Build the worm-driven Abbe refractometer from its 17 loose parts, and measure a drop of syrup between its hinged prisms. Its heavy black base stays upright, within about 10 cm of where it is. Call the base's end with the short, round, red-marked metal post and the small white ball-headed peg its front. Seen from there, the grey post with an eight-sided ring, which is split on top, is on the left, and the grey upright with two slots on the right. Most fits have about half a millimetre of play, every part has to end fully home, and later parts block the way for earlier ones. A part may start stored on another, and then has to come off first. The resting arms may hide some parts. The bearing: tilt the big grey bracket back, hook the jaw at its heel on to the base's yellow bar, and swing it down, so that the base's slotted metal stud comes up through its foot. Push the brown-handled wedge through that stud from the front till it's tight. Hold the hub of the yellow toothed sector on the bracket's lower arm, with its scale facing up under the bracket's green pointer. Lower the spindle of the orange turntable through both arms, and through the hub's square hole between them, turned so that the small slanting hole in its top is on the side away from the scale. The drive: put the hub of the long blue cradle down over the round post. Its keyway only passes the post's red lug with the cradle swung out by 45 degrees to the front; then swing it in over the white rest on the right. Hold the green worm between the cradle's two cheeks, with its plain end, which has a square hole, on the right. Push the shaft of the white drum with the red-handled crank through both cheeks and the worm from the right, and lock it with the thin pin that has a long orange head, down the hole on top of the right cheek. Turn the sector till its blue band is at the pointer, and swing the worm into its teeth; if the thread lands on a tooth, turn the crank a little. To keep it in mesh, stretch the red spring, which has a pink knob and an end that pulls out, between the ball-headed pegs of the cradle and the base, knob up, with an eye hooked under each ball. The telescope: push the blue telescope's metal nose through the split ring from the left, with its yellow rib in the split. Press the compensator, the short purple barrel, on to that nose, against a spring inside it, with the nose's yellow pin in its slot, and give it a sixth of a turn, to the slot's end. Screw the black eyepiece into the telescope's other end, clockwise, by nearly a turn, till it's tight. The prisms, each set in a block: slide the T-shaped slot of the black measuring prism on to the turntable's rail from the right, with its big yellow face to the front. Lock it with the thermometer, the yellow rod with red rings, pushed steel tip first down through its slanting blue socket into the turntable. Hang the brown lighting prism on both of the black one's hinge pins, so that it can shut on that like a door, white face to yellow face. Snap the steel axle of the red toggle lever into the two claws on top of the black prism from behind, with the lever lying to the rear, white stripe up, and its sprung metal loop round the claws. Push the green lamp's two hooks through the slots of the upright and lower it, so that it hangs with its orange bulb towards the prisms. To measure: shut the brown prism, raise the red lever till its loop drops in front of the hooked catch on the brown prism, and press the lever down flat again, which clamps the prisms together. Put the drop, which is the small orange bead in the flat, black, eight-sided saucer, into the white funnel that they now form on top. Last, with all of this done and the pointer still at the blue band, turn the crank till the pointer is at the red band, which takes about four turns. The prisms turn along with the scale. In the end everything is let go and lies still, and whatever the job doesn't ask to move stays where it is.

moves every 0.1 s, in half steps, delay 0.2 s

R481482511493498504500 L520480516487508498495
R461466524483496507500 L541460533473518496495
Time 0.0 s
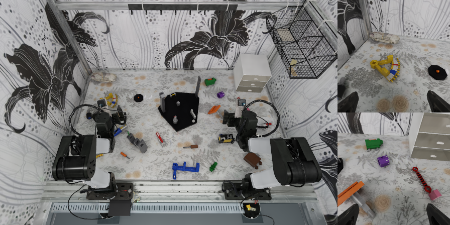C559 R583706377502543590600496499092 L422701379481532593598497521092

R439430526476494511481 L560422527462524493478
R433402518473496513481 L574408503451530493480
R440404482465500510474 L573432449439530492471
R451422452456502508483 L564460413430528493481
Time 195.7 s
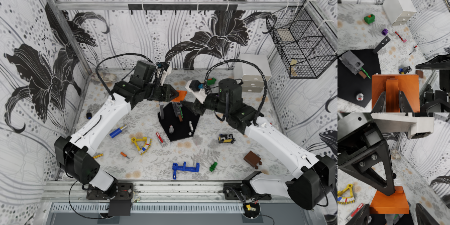C559 R514651361420532551546479586063 L507655365573560533568445451015

R501506497 L501494502
hold
hold
hold
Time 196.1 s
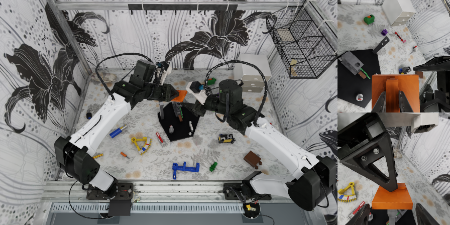C559 R515652360420533550546480587063 L507655366573560533568445451015

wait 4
R497470477
R493438454
R500404429
R505378417
R520386412501504506500
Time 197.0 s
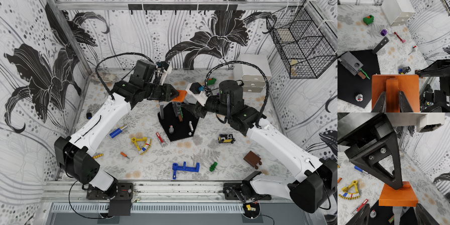C559 R514647355419534548543480588063 L507654365573560533567445450015

R527406412494504506500
R524422414489500513500
R518420415486496521500
R489418433484486538500
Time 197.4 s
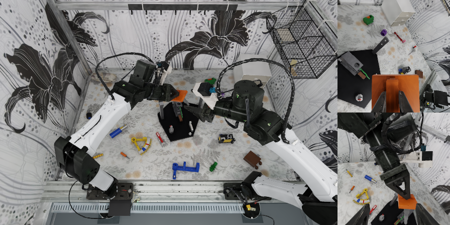C559 R517627339415527546541478588063 L507654365573560533567445450015

R461410449481476553500
R427422471482462562500
R402434483483452566500
R385478490486444558492
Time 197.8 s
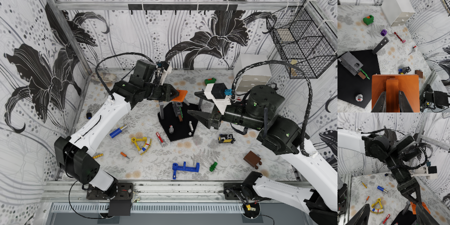C559 R514615329408511537536492593063 L507654365573559533567445450015

R377504487487440552492
R389536481490446540492
R406544474495456532500
R426544465500466525494
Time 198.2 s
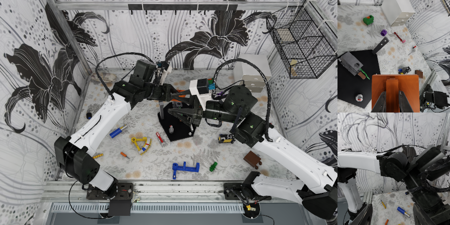C559 R495623330401495511511510599055 L507654365573559533567445450015

R433556468502476520500
R437578473500484509494
R439594476498490501500
R447604479500494496495
